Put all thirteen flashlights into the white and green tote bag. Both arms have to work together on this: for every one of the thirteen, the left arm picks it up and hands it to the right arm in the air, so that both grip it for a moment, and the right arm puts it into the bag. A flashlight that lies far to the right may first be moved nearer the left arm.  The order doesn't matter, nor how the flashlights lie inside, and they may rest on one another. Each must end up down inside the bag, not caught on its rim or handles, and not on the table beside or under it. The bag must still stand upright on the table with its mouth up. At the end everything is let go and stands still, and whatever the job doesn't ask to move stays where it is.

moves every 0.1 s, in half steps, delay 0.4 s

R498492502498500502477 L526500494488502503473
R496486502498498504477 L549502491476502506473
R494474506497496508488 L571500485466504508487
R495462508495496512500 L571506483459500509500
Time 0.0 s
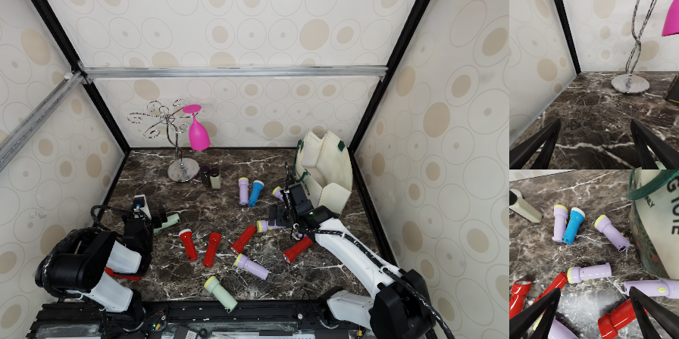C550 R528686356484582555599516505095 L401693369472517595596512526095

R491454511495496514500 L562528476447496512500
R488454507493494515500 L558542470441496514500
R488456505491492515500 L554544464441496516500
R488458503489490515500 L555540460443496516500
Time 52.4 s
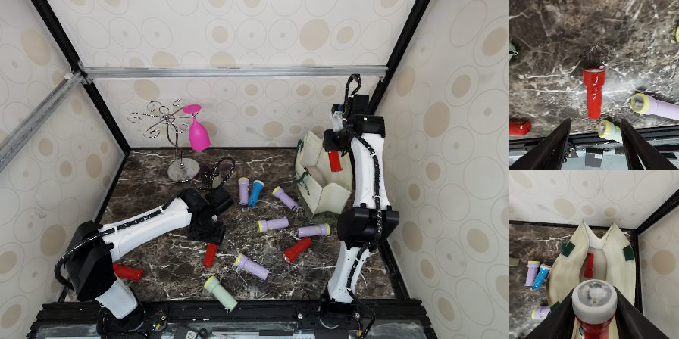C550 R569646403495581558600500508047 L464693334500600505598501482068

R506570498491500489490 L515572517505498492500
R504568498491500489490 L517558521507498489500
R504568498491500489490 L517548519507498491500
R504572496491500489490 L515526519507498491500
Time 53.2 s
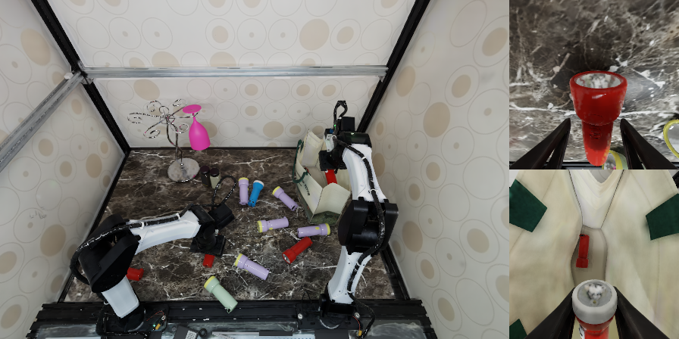C550 R572672398501591543600495507047 L463715332497600502598504482068

R503592492483500489490 L502498506502498496494
R503604492479500489490 L502498504502500498491
R503614490477500488490 L500498504500500498494
R505620488475500488490 L500498502500500498488
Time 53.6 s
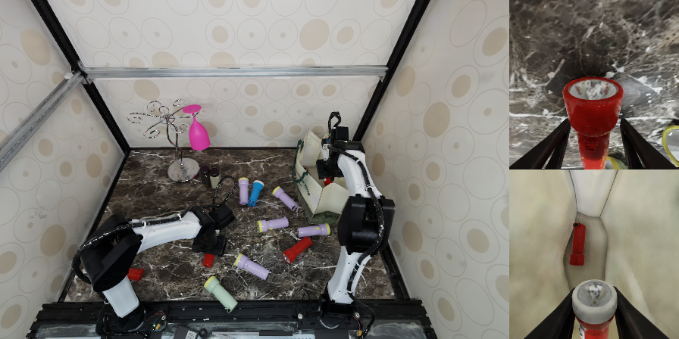C550 R573682397506593537599491506047 L464716333498600503598502483067

R505620484475500488490 L500498502500500498491
R505614486475500490490 L502498500500500498468
R505610484475500490490 L502498498500500500472
R503596484479500489490 L502468498500500500485
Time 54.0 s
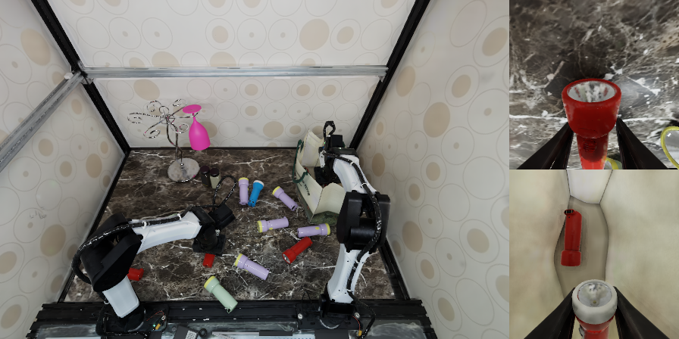C550 R573693395510594532599487506047 L464716333499600504599502483055

R503586480479500491490 L502438498500500498486
R501566482483500493490 L504432500500500498486
R501548484486500495490 L515412509503500490490
R499540482486500497490 L519406515503500484490
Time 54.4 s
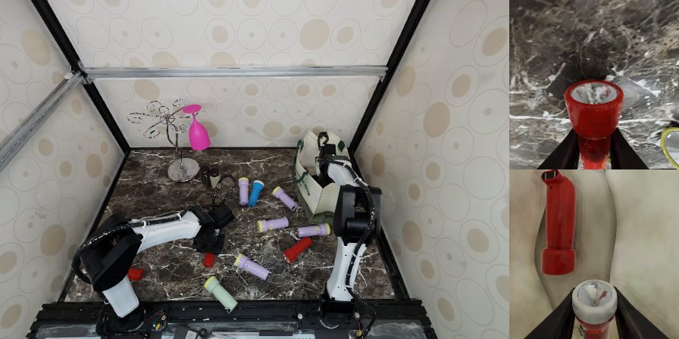C550 R575707395514596524598484507047 L464716333499600504599502483035

R497538480486500497490 L521402519501500480490
R497538480486500497490 L532406530500502470490
R497538480486500497490 L543412537501502462490
R497534480486500499490 L536436528500504468490
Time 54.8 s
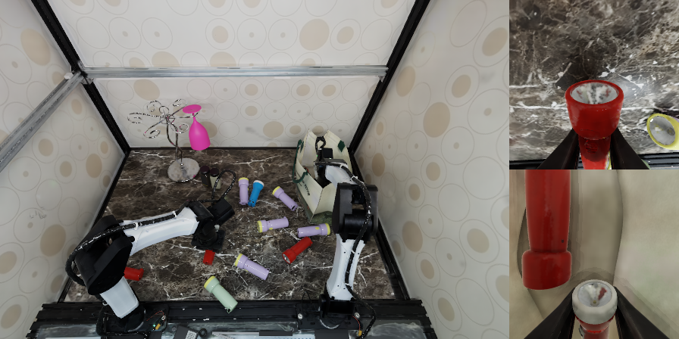C550 R575711395516596522598482507047 L465708334501600504599500484035

R497524482490500499514 L544436531501504462490
R499510486494500500511 L555432538503506456490
R499508488494500500508 L551438537503506462490
R499504492 L557432546507506455490
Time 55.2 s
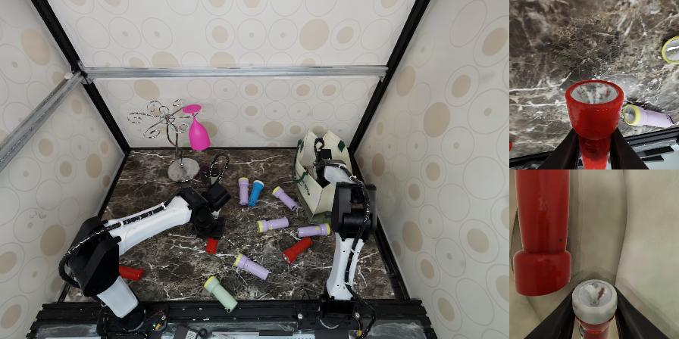C550 R575714394517597519598481508047 L468697340513599504598488486035

L565432548507506451490
L557444540505506460490
R498468500504502504500 L563438548505506456490
R496438500508504505500 L570436553505506450490
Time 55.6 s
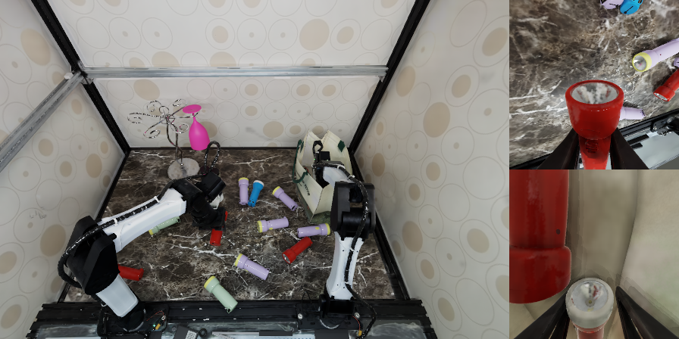C550 R575716392518597516598481509058 L472690344528596504595472487035

R494408498511504507500 L570432557506506447490
R492380505517504511500 L568432557507506449490
R491360513523506512500 L566430552507506451490
R489356511525506512500 L568430549507504451490
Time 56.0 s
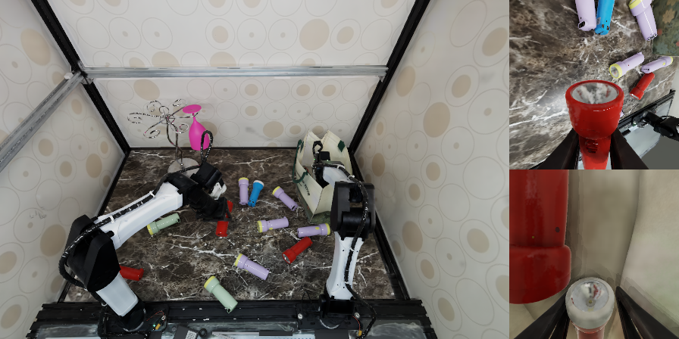C550 R575716392518597515598481509058 L478683350545589504589456487035

R486364503523506512500 L563430548507504451490
R486374497519506513500 L562428550507504451490
R485376493517506515500 L562424552507504451490
R483374493517506515500 L562422554507504449490
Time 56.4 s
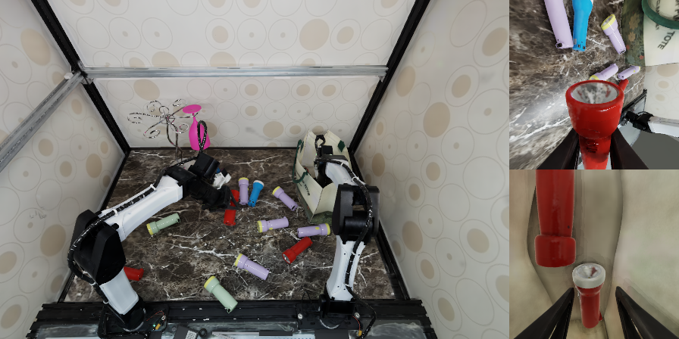C550 R574705391516597518598483507058 L485678357561579504579440487035

R483374489517506515500 L562422550509504449490
R481372485517508515500 L562420550509506449490
R479372483517508515500 L560416550509506449490
R477378482515508515500 L555416548511506451490
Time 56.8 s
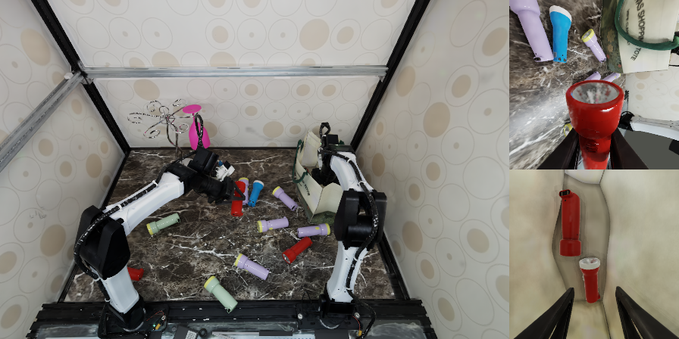C550 R572690391513597523599486503058 L491672363574567504567427488035

R483404481513506513500 L545424537511506461490
R483416481511504511500 L540428531512506465490
R483426481509502511500 L536430530512506467490
R481424485511502509500 L534436528512506469490
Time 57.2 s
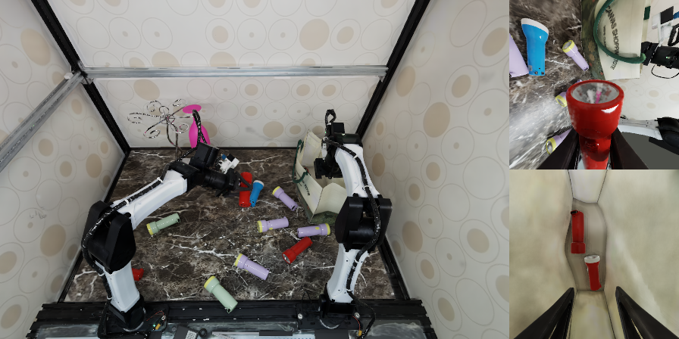C550 R571676391509596527600491499058 L497667369585553505553416490035

R483434489511502509500 L530440526512506471490
R483448489509502509500 L528444522512506473490
R483458491507502508500 L523444520512506475490
R486460495509500507500 L521446519512506477490
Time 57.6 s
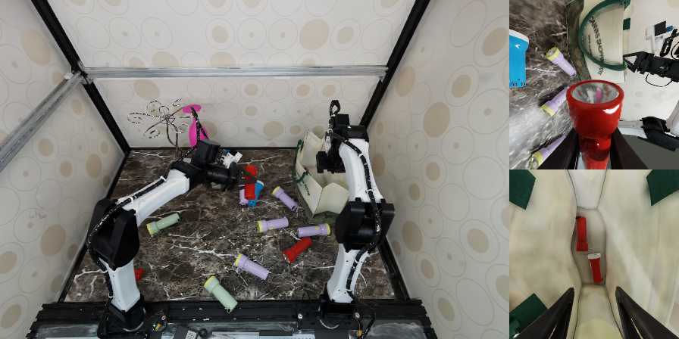C550 R569666390507595529600494496058 L501663373590543505543410491035

R486462497509500507500 L521448517513506479490
R488464499509500507500 L519450517513506481490
R488464501509500507500 L519452517513506481490
R488472503506500506500 L517454513515506483490
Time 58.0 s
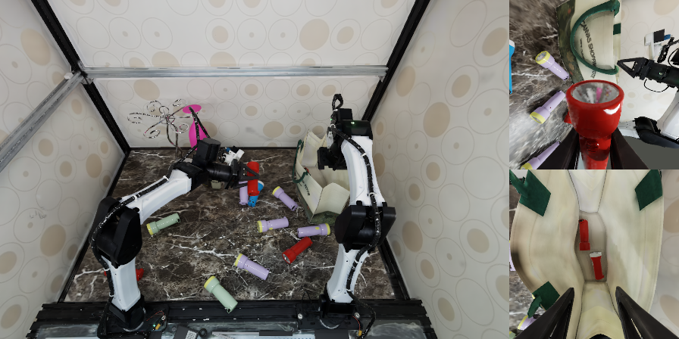C550 R568660388506595531600496494058 L503660375593536506536407491035

R488482503504500506500 L515456511515506485490
R490488503504498506500 L513460507513506487490
R490488503504498506500 L511462507513506487490
R492486505506498506500 L511462507513506489490
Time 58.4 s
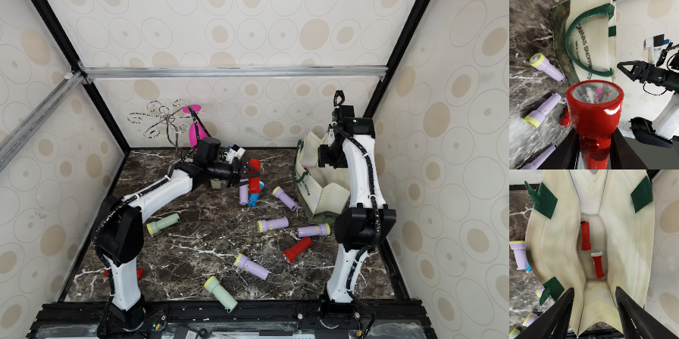C550 R568656387505594532600497493058 L505659377594532506533406492035

R492486505506498506500 L511464507513506489490
R494486506506500504500 L510468505511506491490
R496486506506500502500 L506478504510504493490
R498490504 L504490502506502496490
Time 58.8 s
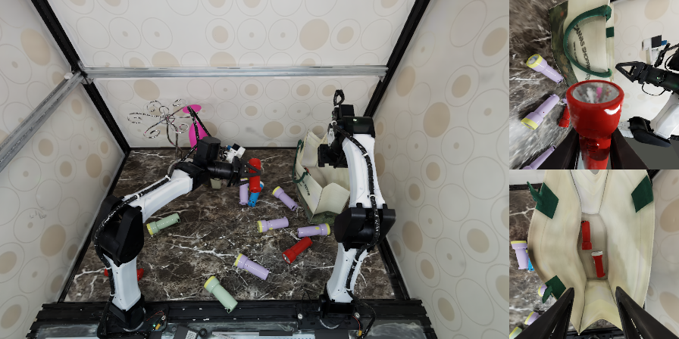C550 R567656387504595532600498493058 L505658377595531506531406491035

R498496502
hold
L500506500
L498506500
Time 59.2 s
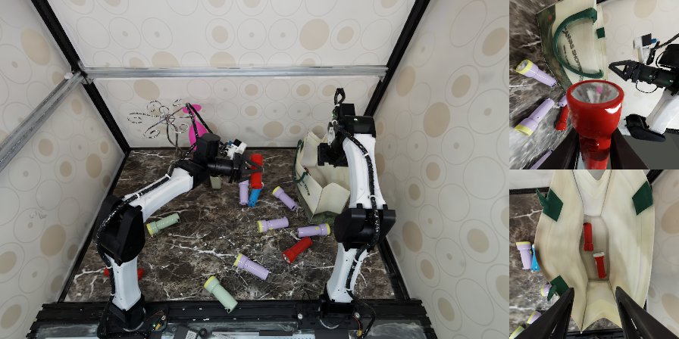C550 R566655388503594533600499493058 L506654378596527505527405485035

L498506500
L498506498
L498506500
L498506498
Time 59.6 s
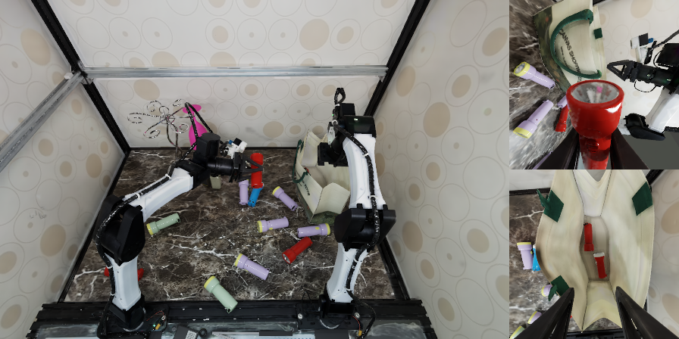C550 R566655388503594534600500493058 L507653378597525505526405484035

L500506498
L498506500
L498506500
L498506500
L498506500
L500504500
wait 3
R477496490501496510505 L502498502498500498490
R455492481499494520505 L506494506498500496490
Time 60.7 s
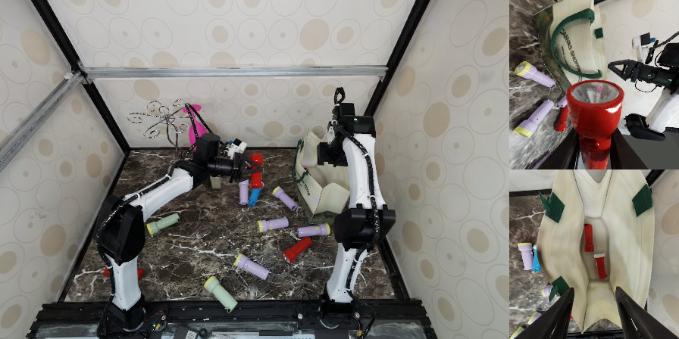C550 R566655388503594534600500493058 L506653378597526505526405484035

R432484471500492530500 L511490511499500492490
R418474468502492536500 L513482515501500488490
R413472462501490538500 L517472517505502484490
R413474464501490540500 L517462517507502481490
R411476466499490540500 L519458517507504479490
R411478466499492542500 L519454517509504479490
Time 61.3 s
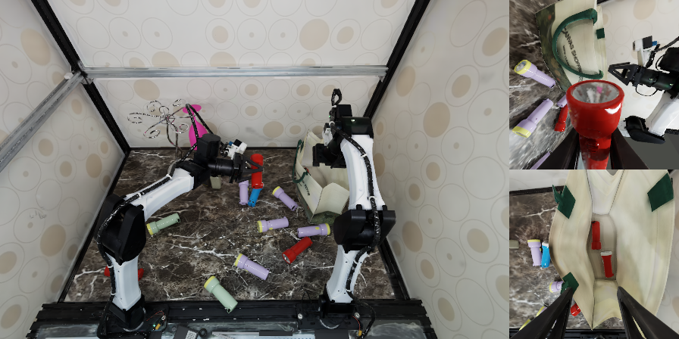C550 R560655386494594533600507496062 L507654379597525505526404487035

R410476468501492542500 L517454511509504481490
R412474468501492542500 L511454507511504485490
R412468470503492542500 L508456501511502489490
R412468474505492544500 L506460500511502491490
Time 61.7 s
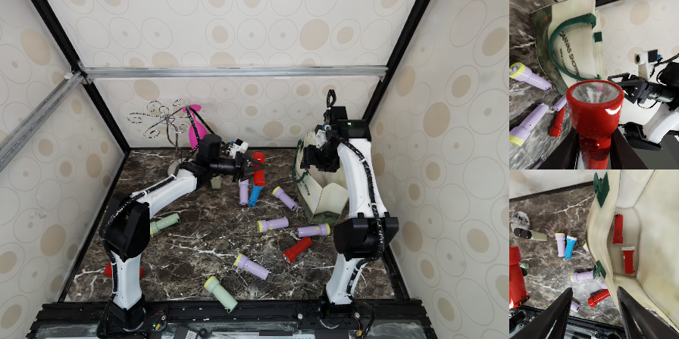C550 R548652381477592532597524500062 L509654381598520505521403490035

R412468474505490544500 L506464500512502493490
R412468474505490544500 L506466500512502493490
R408470480505492542500 L506470500510502493490
R409476484505492540500 L504478500508502495490
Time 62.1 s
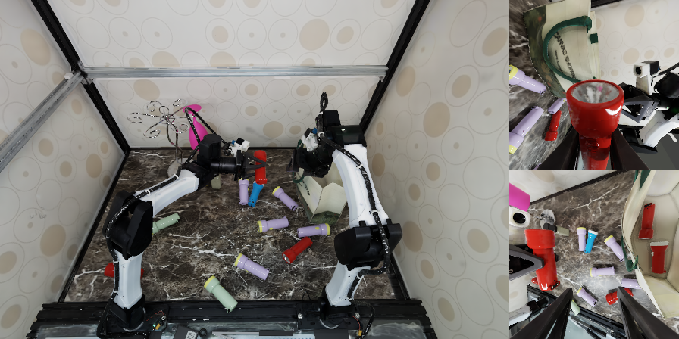C550 R535650375460586530591541504062 L510653382599516505517402490035

R418490498506494534500 L502488498
R430498509506496526500
R445502516507498520500
R463494517507500514500
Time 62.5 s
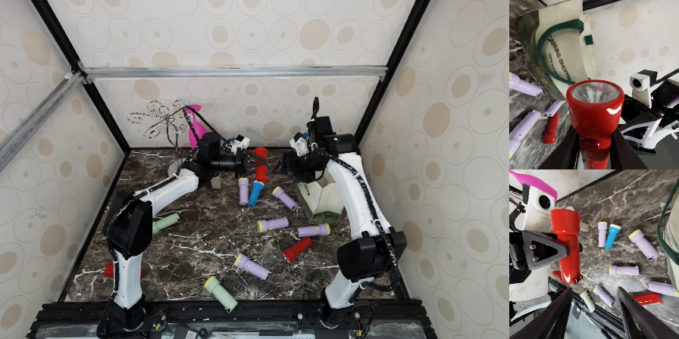C550 R522648370444578528582557507062 L510650383599513505514402486035

R473496516507500512500
R477496516507500508500
R477502512504498506500
R479504510504498506500
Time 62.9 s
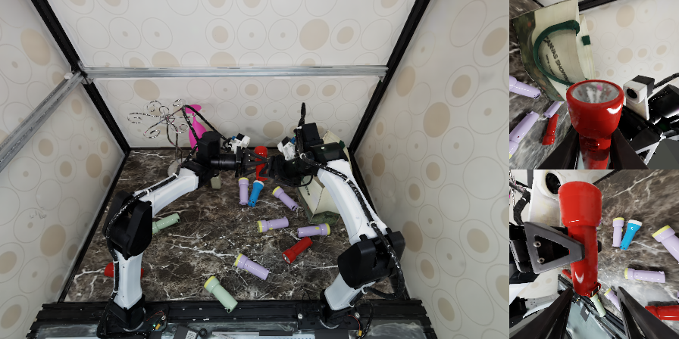C550 R512651369436572526576565508062 L510649383599513505513402485035

R483508511
R485512513
R485508513
R485508513
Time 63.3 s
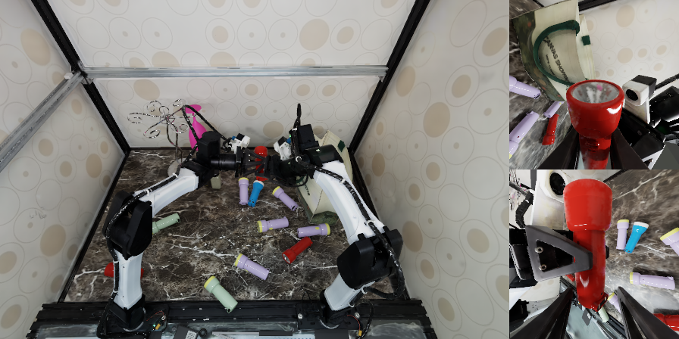C550 R508652371434570528574566509062 L510649383599513505513402485035

R491508513
R495508510
R497508510
R499508510
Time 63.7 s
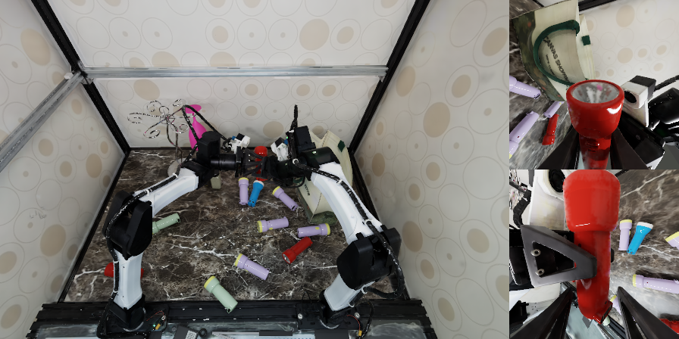C550 R506653371433569528573567510062 L510649383599513505513402485035

R499508508
R499508508
R499508508500500498460
R498508506500500498460
